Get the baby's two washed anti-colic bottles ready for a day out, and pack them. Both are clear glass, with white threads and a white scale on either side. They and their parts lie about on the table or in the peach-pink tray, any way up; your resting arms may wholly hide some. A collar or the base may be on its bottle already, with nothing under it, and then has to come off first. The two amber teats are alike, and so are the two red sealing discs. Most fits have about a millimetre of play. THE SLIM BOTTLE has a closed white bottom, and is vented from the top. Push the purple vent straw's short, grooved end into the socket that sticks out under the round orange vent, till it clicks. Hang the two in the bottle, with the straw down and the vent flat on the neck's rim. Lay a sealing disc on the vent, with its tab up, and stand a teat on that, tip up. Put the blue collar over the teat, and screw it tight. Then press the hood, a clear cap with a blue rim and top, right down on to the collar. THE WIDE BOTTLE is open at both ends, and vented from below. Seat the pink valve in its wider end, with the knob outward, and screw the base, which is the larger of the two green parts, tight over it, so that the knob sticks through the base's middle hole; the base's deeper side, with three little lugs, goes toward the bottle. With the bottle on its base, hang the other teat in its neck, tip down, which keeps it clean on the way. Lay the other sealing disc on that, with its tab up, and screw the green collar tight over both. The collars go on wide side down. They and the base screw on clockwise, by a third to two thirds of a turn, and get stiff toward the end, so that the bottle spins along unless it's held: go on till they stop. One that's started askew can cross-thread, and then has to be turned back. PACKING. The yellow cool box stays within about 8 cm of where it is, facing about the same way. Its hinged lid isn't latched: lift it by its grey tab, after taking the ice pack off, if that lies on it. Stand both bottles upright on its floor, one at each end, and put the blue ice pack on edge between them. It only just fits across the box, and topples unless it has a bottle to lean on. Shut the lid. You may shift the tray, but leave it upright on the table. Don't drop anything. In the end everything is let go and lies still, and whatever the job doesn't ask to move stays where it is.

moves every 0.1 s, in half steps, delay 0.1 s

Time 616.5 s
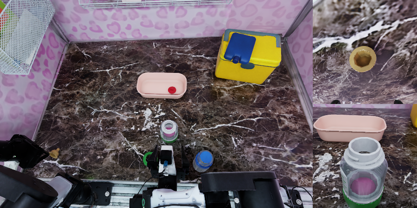C562 R501652291505526596600499496081 L386648288501597524414489549050

L505512483494470485500
L507512483494470485500
L507512483496476487500
L510510487496480489500
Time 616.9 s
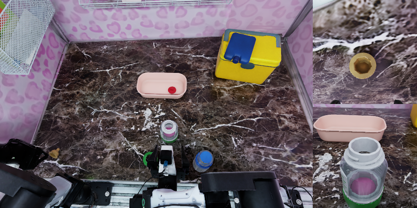C562 R501652291505526596600499496081 L385649286502597524407493535050

L512508490495488491500
L513506492497494491500
L513506492497498493500
L513506492497498493500
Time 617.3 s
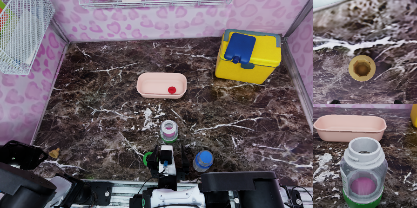C562 R501652291505526596600499496081 L385649285502597524404494529050

L513504492495500493500
L513504494497500493500
L511502494497500495500
L511502496
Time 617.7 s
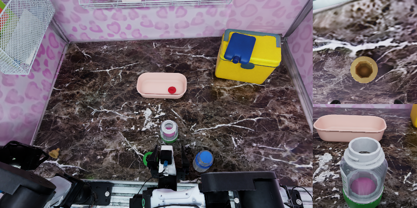C562 R501652291505526596600499496081 L385650285503597523404496528050

L509500495
L505500497
hold
hold
